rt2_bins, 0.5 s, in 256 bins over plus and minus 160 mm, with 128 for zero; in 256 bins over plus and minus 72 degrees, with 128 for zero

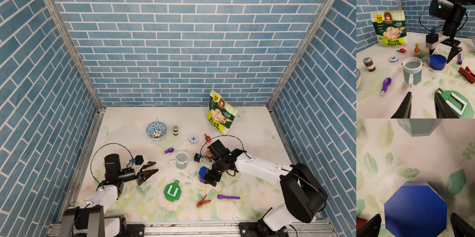R 246 -93 48, 13 30 -94, 89 -45 -2, 90. L 240 163 139, 35 -92 -18, -93 -36 2, 33. Camera -112 71 916, 63 -2 -77, -2 -100 1

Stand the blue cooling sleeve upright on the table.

0 129 131 117 128 128 128 0 128 128 128 128 128 128 161
